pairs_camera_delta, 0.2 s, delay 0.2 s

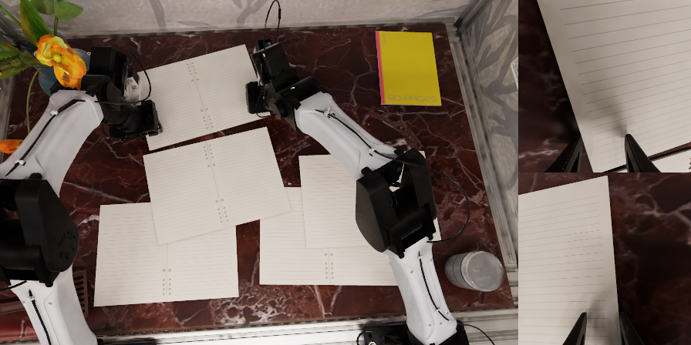R -1 -187 824, -30 -25 92, 95 -17 26, 32. L -251 -98 794, 16 13 98, 97 -19 -13, 41. Camera 758, 2 -28 -96

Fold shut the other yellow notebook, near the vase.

R: position x=-19 y=+8 z=+2 rotation rx=+0.3 ry=-2.1 rz=-1.9 grip=+1 | L: position x=+16 y=-16 z=-25 rotation rx=+12.9 ry=+2.3 rz=+3.6 grip=-1
